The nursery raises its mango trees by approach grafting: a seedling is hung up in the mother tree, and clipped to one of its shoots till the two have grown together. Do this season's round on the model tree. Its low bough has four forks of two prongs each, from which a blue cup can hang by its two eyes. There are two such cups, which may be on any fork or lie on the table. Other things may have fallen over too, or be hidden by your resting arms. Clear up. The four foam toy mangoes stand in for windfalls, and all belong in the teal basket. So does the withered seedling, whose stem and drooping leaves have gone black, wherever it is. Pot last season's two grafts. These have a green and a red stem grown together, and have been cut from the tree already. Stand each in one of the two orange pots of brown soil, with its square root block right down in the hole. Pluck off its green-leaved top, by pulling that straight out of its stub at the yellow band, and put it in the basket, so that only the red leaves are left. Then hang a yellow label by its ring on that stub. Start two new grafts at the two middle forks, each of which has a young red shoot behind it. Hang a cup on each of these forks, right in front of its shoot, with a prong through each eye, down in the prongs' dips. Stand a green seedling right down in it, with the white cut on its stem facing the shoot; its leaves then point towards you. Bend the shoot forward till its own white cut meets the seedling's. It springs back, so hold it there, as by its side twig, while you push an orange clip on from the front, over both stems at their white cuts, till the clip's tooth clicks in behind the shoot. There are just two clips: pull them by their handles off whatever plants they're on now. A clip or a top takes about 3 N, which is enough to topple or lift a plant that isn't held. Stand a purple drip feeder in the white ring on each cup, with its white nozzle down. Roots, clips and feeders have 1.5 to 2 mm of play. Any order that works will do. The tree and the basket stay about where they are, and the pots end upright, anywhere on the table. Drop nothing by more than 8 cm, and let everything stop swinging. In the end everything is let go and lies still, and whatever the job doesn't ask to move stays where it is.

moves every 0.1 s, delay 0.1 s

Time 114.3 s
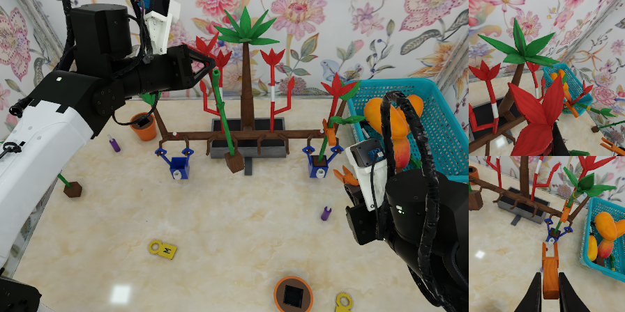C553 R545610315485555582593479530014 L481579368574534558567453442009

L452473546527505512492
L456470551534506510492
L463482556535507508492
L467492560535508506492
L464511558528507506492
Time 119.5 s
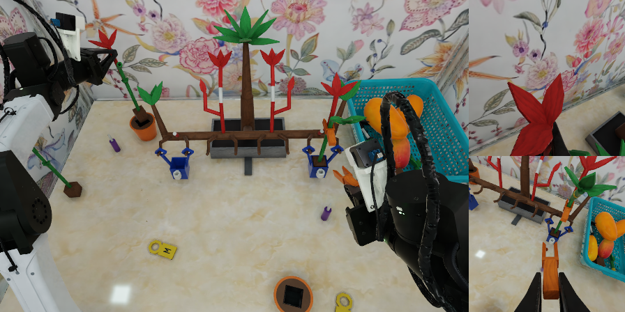C553 R545610315485555582593479531014 L422604408557519580582487444009

L504528495496498499492
L503528498494498499492
L502528500493498498492
L503528500492499498492
L501532503491499498492
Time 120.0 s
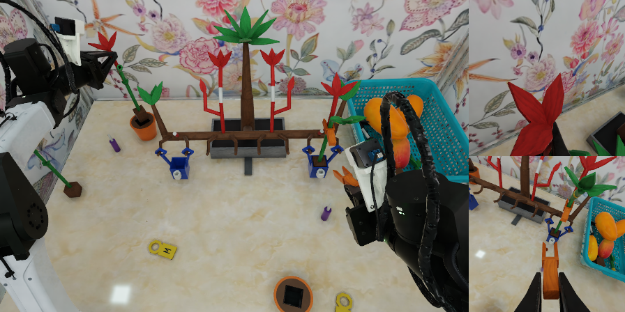C553 R545610315485555582593479531014 L423604406557516581582490444009

L499536506490499498492
L499536506490498498492
L499535506490498498492
L499535505490498498492
L499535505490498498492
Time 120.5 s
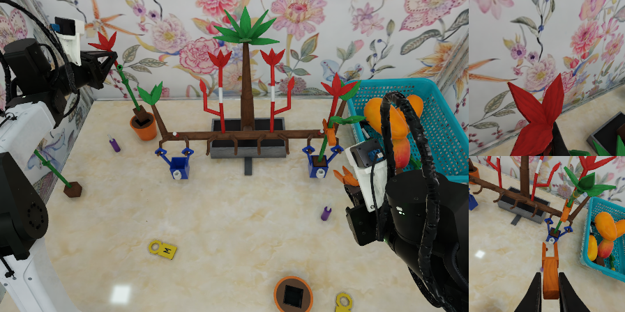C553 R545610315485555582593479531014 L423604407557516580582490444009

L499535505490499498492
L499535505490499498492
L499535505490498498492
L499535505491498499492
L499535505491498499492
L499535505491498499492
L499535505491499499492
L499535505491499499492
L499535505491499499492
L500500500500500500492
hold
hold
hold
hold
L500500500
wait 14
L500499502496499500492
L499498505491498499492
L499490507493498500492
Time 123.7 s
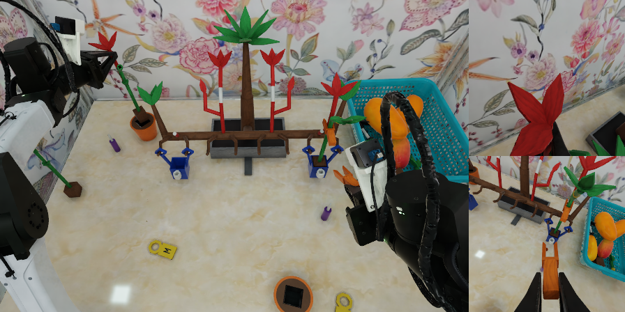C553 R545610315485555582593479531014 L423603407556519580583487445009

L497485508496498500492
L496496506497498500492
L496505505497498500492
L496511504497499500492
L497510504
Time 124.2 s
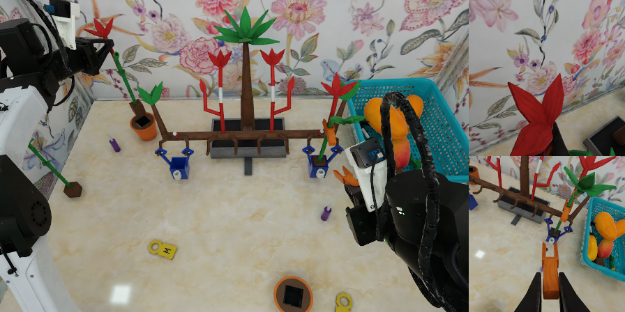C553 R545610315485555582593479531014 L423597408555522581584486447009

L497509502498500499492
L496508501
L496507501
L496506501
L496506501
L496506501
L496506501
L496506501
L497506501
L499505501
